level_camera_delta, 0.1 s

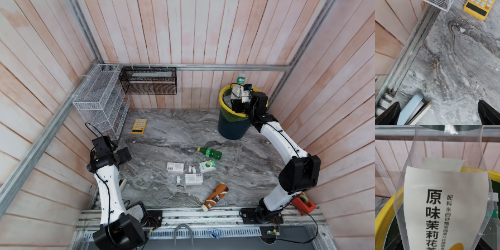R 290 583 643, -20 34 92, 98 3 20, 60. L -349 714 344, -24 85 48, 88 -2 47, 90. Camera 895, 1 78 62, 100 -1 0

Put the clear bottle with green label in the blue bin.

R503468501512504504460 L500500500500500500501
